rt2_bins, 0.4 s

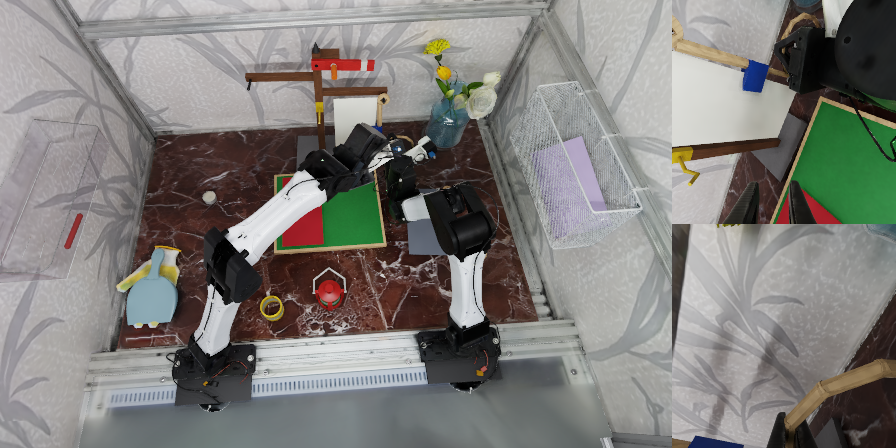R 556 -195 151, 100 -5 -2, -4 -37 -93, 8. L 413 -83 258, 71 -24 -66, -71 -33 -63, 21. Camera -135 4 987, 45 -2 -89, -7 -100 -1

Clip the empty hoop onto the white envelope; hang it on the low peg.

0 134 128 124 128 129 128 168 128 128 128 128 128 128 202
